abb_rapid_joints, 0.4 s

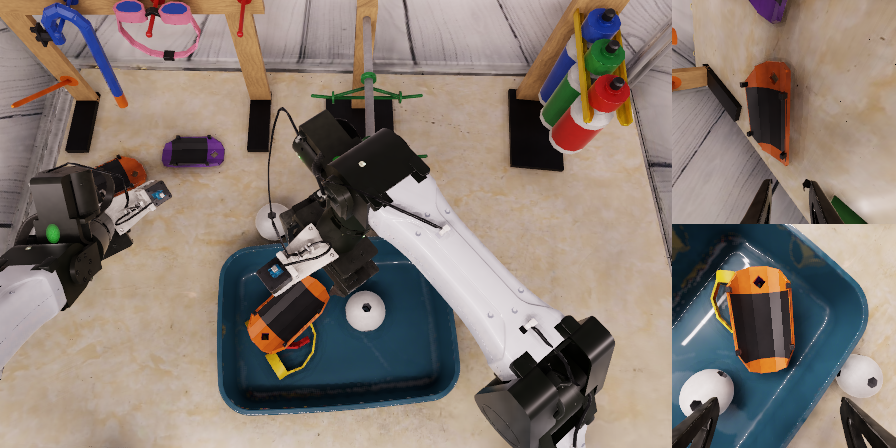R joints 39 131 128 -83 -24 -93, 316 29 137, -21 35 -91, 76 65 7, 91. L joints 4 97 54 -8 -17 69, 414 381 74, 58 32 -75, -64 -39 -66, 29. Camera 154 -4 754, 34 1 -94, 2 -100 0
T_ROB_R: MoveAbsJ [38.6,131.5,127.6,-83.5,-23.8,-92.7], vmax, fine, tool0;
T_ROB_R: g_MoveTo 90.5;
T_ROB_L: MoveAbsJ [3.7,96.8,53.6,-8.2,-16.7,68.6], vmax, fine, tool0;
T_ROB_L: g_MoveTo 29.0;

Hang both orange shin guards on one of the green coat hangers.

T_ROB_R: MoveAbsJ [41.0,131.2,122.9,-81.2,-26.9,-96.3], vmax, fine, tool0;
T_ROB_R: g_MoveTo 91.2;
T_ROB_L: g_MoveTo 29.1;
